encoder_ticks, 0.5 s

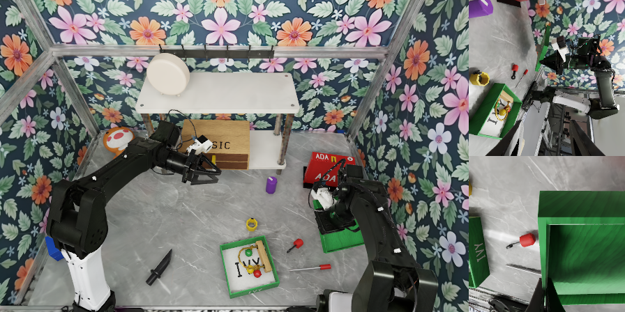R joints -10 75 58 -68 -12 -24, 229 -314 125, 12 17 -98, 25 -96 -13, 3. L joints -20 110 91 -43 74 -23, 339 7 238, -22 -94 -25, -14 -23 96, 49. Camera -130 -44 883, 64 -1 -76, 0 -100 1
1934,2897,2709,1279,1915,1778,3,1822,3302,3088,1555,2894,1782,49

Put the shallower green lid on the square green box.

2132,2682,2579,1591,1689,1814,0,1809,3320,3061,1638,2885,1722,49
